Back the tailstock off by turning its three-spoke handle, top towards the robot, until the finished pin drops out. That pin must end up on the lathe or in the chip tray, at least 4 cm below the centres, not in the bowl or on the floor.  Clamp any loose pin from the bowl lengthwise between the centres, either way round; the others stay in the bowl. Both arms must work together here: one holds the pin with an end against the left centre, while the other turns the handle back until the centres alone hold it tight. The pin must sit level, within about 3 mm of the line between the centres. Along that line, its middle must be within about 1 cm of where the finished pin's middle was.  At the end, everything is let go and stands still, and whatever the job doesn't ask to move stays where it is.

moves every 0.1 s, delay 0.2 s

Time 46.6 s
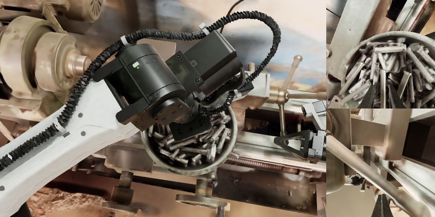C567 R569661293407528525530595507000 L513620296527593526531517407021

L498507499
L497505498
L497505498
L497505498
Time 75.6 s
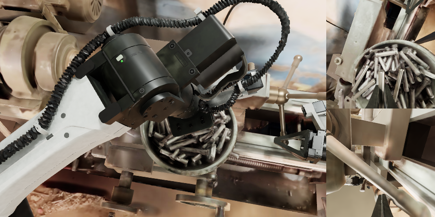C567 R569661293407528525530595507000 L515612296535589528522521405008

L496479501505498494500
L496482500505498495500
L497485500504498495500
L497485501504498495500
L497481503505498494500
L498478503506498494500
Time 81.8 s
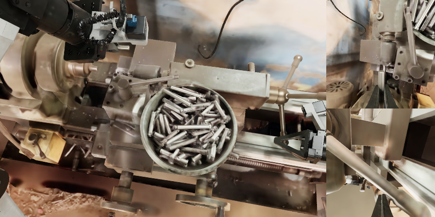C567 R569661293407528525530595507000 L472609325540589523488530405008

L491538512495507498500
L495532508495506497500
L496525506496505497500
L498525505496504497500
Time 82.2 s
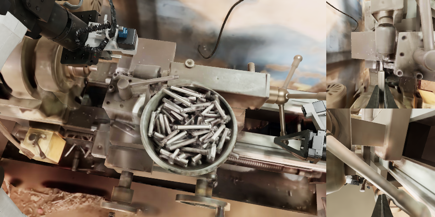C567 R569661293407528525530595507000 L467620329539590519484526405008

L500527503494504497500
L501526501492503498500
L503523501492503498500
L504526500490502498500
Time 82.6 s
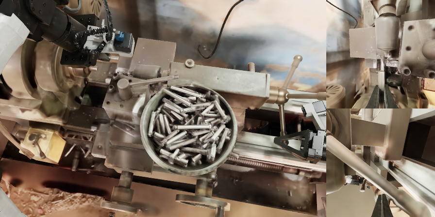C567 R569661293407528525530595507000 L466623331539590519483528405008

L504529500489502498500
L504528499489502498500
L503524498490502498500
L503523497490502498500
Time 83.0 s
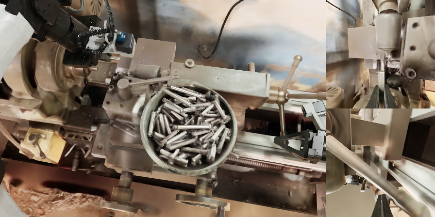C567 R569661293407528525530595507000 L466626332539591517482525405008

L503524497490502498500
L502522497491502498500
L502523497490502498500
L502523496490501498500
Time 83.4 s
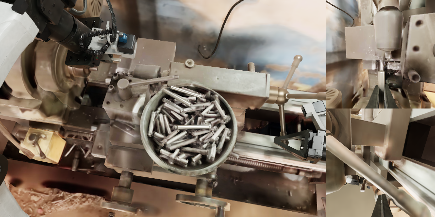C567 R569661293407528525530595507000 L466628333538591515482523404008

L502523496490501498500
L502521495491501498500
L502520495491501498500
L502520494490501498500
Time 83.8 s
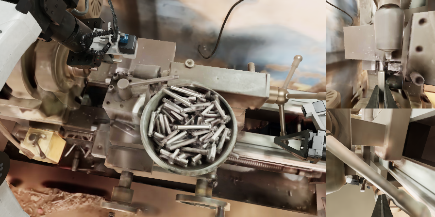C567 R569661293407528525530595507000 L466629333538591515482523404008

L502519494490501498500
L501519494490501498500
L501519494491501498500
L502518494491501498500
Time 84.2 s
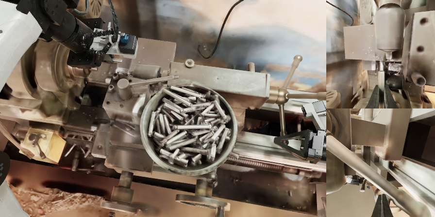C567 R569661293407528525530595507000 L466630333538591514482523404008

L501518494491501498500
L501518494491501498500
L501518494491501498500
L501518494491501498500
L501518494491501498500
L501517494491501498500
L501512494493501499500
L501506495496501499500
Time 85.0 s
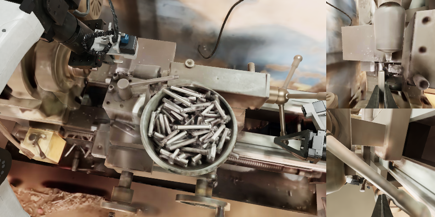C567 R569661293407528525530595507000 L467633333540591511482519404008

L500501494
L500501494
L500500495
L500499496
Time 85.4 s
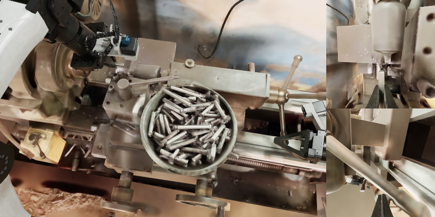C567 R569661293407528525530595507000 L467634333540591509482517403008

L500499496
L500499496
L500499496
L500499496
L500499496
L499499496
L499499496
L499499496
L499499496
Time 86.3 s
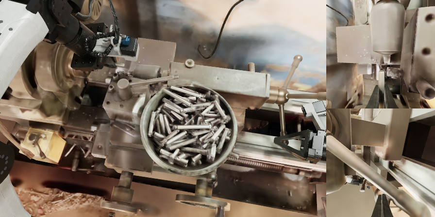C567 R569661293407528525530595507000 L467634333541591508481517403008

L499502495497501501500
L499504494496501501500
L499507496496501501500
L500509498497500501500
L500511500497500501500
L500512501496500502500
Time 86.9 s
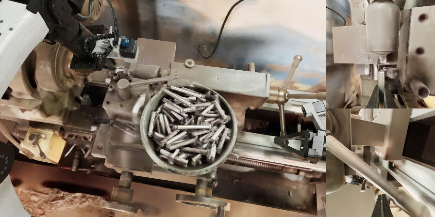C567 R569661293407528525530595507000 L467635332540591506480515403008

L500514501496500502500
L500514501496500502500
L500508501
L500505501
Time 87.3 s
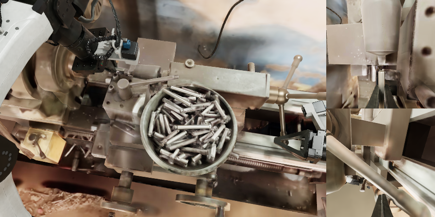C567 R569661293407528525530595507000 L467638332539592503480511403008

L500504501
L500504501
L500503500
L500503500
L500503500
L500502500
L500502500
L500502500
L500502500
L500502500
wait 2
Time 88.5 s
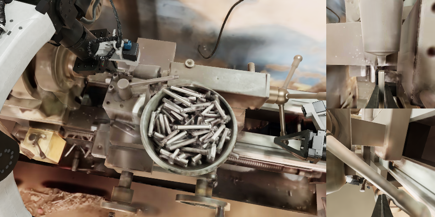C567 R569661293407528525530595507000 L467639332539592502480510403008

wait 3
R499494498501501501500 L498499500
R498487495501502502500 L496499500
R497473492506503503500 L497499500
R496459488510505503500 L497500500
R496455488511506503500 L497499501
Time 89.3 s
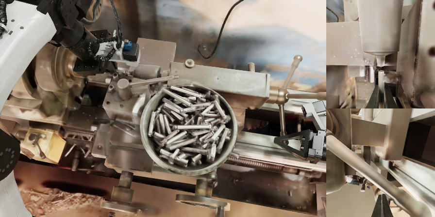C567 R569659293407527525530595508000 L467640332539592501480509402008

R497452493511506502500 L497499501
R497451498511505502500 L497499501
R498449502512505501500 L497499501
R501457504510505501500 L497499501
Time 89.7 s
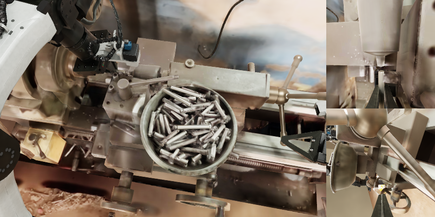C567 R568647290409525532532593518000 L467640332539592501480509402008

R503457512510504499500 L497499501
R504457517509503498500 L497499501
R504457520509503497500 L497499501
R503459523508502498500 L498499500
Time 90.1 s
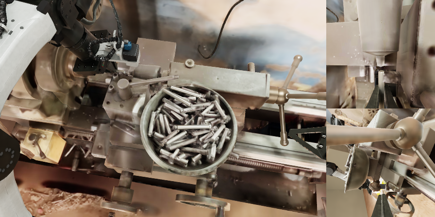C567 R569636293411524538535590527000 L467640332539592501480510403008

R502463525507500498500
R505467534507498498500
R507470541508497498500
R507480537506497499500
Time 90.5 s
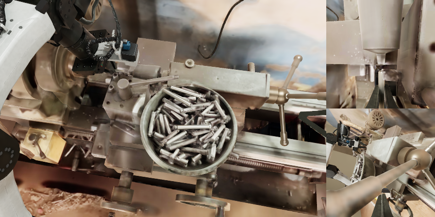C567 R570625300411526539539586533000 L466640332539592501480510402008

R507485540508496500500
R507488543510495501500
R508488550512494501500
R506489540511496502500
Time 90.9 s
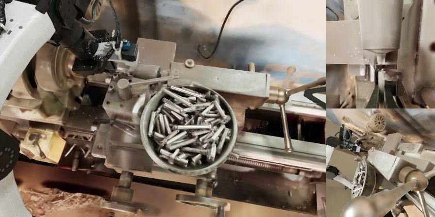C567 R572622311410526535539585536000 L466640332538592501480510402008

R505495538512496502500
R505501539513495503500
R506507547515494503500
R505507539513495502500
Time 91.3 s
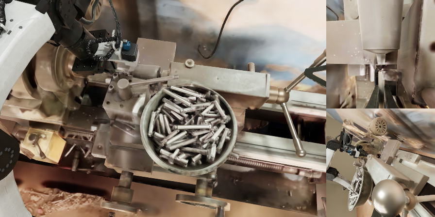C567 R574622322408524532536583542000 L466640332538592501480510402008

R504513532511497501500
R503517531511498499500
R505525536512498498500
R505524533510498497500
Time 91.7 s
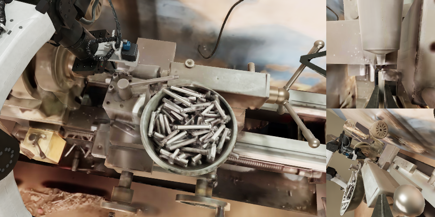C567 R575626332407520530533582547000 L466640332538592501480510402008

R505532529507499495500
R505537525505499492500
R506545524503500490500
R505543520500500491500
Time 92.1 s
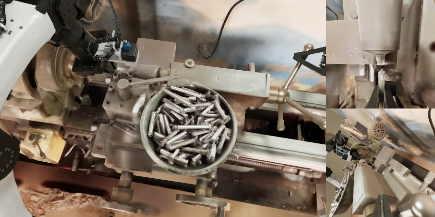C567 R576633338406520529533579551000 L466640332538592501480509402008

R504552513495499489500
R503558506490499488500
R502562502488498487500
R501566494483497486500
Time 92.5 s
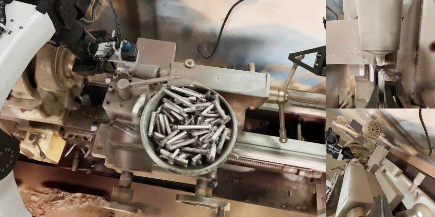C567 R577641341407525528536579550000 L466640332538592501480509402008

R501568488479496486500
R501556487482496489500
R499554479478496491500
R496552471474496493500
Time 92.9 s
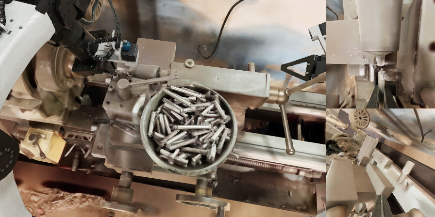C567 R577654340410537522543581541000 L466640332538592501480510402008

R494550461470496496500
R492550452467496498500
R493542458472496499500
R492533454475498501500
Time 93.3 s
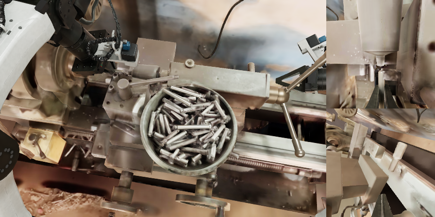C567 R577664333411543513545585527000 L466640332538592501480510402008

R492526451477501503500
R491523445477502504500
R491510446484505505500
R493495451492507504500
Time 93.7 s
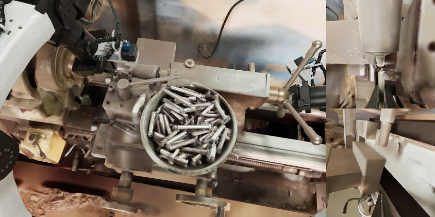C567 R573673319408540504540591507000 L466640332538592501480510402008

R494485454498510504500
R496486471501508503500
R495481476505508504500
R494476477509509505500
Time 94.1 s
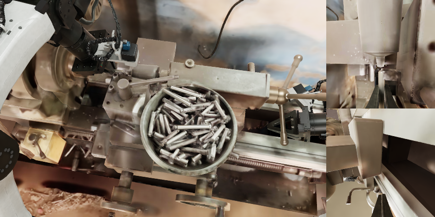C567 R571671303407536509535593496000 L466640332538592501480510402008

R492468469511510507500
R491459471513509506500
R492455476515507506500
R491451478515507506500
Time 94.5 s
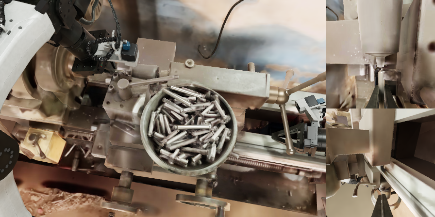C567 R571664295408531522532595502000 L466640332538592501480510402008

R491462482509504507500
R490459486507504506500
R492454492508504505500
R493445495511506504500
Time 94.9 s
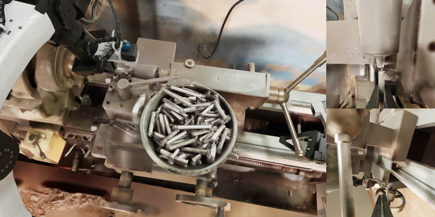C567 R570654292409527530533593515000 L466640332538592501480510402008

R494452496508505505500
R496452504507504504500
R498451512507503503500
R500444518510504500500
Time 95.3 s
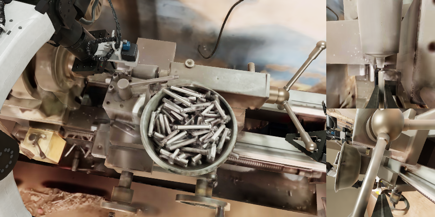C567 R569644291410526535535591522000 L466640332538592501480510402008

R499451515509503501500
R499454521509502501500
R499457527508500502500
R500455534509498501500
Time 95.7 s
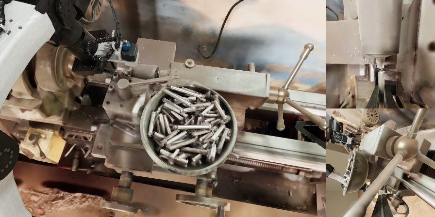C567 R571633296412528539540587528000 L466640332538592501480510402008

R500462530509498501500
R502471535508497503500
R504479540507496503500
R506480548508495503500
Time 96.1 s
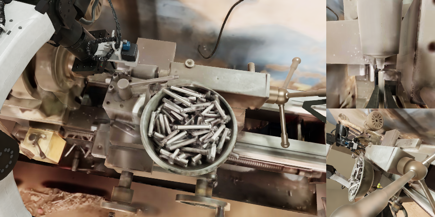C567 R571624304412528538542584535000 L466640332538592501480510402008

R505483538508496503500
R504489537510496504500
R504494540511495505500
R506498548513494504500
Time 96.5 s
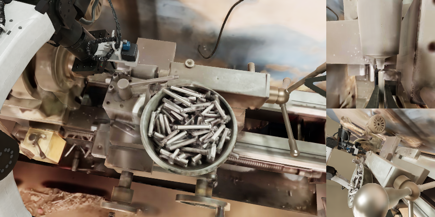C567 R573621315410527534540583539000 L466640332538592501480510402008

R504498539512495504500
R504504535512496502500
R503511534512496501500
R505519540512496500500
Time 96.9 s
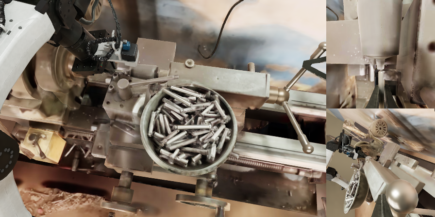C567 R575623327408522531535582545000 L466640332538592501480510402008

R504519534511497500500
R505525530510498498500
R505529527509499495500
R505538530508499493500
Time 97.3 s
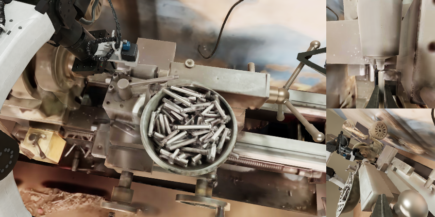C567 R576629335406519529532582548000 L466640332538592501480510402008

R505536527506499493500
R505544520501499491500
R504551514497499489500
R504558511493499486500
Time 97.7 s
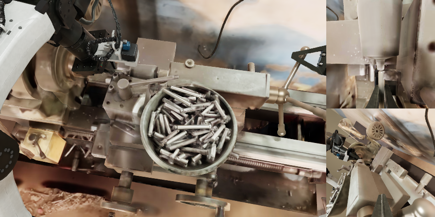C567 R576636340407520529533579551000 L466640332538592501480510402008

R503552508493499488500
R502554502489499488500
R502553497487498489500
R501551494486498489500
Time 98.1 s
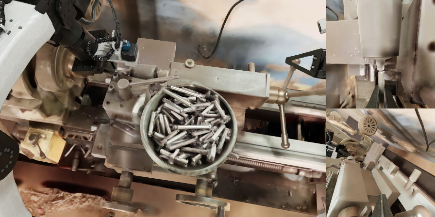C567 R577646342408529527539579548000 L466640332538592501480510402008

R501546494487498491500
R500543491486498492500
R499539489486497493500
R499537488486497494500
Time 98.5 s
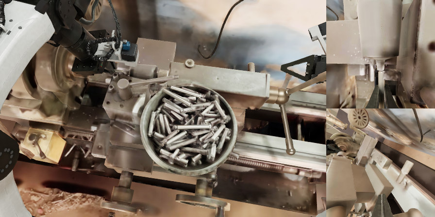C567 R578653340410536524543580543000 L466640332538592501480510402008

R498536487486497495500
R498531488488498495500
R498526490490498496500
R498523491491498497500
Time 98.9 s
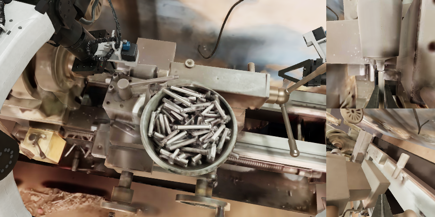C567 R578657339410540520544581538000 L466640332538592501480510402008

R498522492491498497500
R498522492491498497500
R498519494493499497500
R499516496495499498500
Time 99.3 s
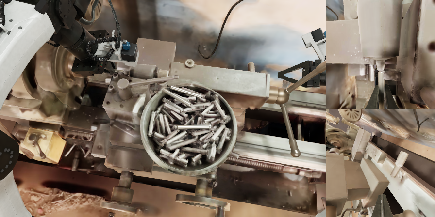C567 R578657338411540520545581537000 L466640332538592501480510402008

R499513498497499498500
R499511499498499498500
R499511499
R499512499
R499511499
R499511499
R499511499
R499511499
R499512499
R499511499
R499511499
R499511499
R499511499
R499511499
R499511499
R499511499
R500509499
R500507499
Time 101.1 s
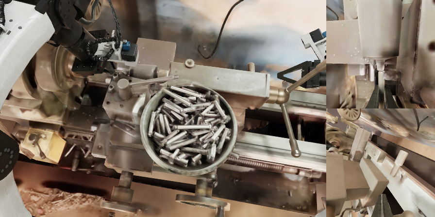C567 R578659338411541519545581537000 L466640332538592501480510402008

R501504499
R501503499
R501503499
R500502500 L500500500500500500519
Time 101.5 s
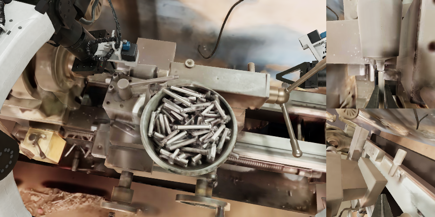C567 R577659338411542519546581537000 L466640332538592501480510402008

R500500500 L500500500500500500519
R504499499501501498500 L499496500500500500513
R508498498501501496500 L499492500
R520495495503503491500 L497481499
